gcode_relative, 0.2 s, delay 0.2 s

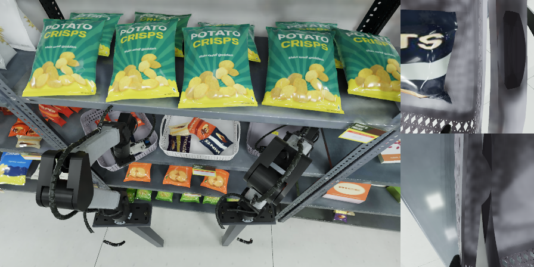R 203 -419 49, 26 -20 -95, 91 -28 31, 15. L 202 256 63, 6 28 -96, -84 -51 -20, 35. Camera -197 -61 865, 55 0 -84, -1 -100 -1

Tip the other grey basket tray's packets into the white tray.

T1 G91 G1 X-11.2 Y2.1 Z4.9 A-0.6 B-2.5 C-1.8 S39.7
T2 G91 G1 X-0.3 Y-0.2 Z0.0 A-0.3 B-0.2 C0.1 S0.0
